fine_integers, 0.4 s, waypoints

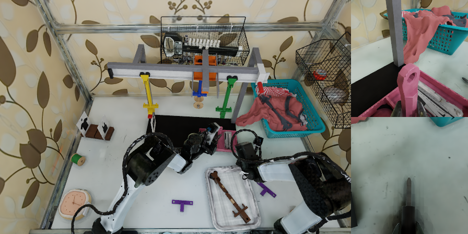R 333 -275 14, 63 -33 -70, -46 -89 -1, 13. L 419 -132 76, 63 -76 -17, -77 -64 0, 14. Camera -115 49 881, 62 2 -78, 0 -100 -2
33305,-27511,1428,26640,-6604,11164,1328,41875,-13180,7603,18625,-8752,15665,1383

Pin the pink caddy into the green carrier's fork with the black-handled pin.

33237,-27389,4067,26768,-6909,11185,0,42161,-13012,9097,18607,-8735,15710,0
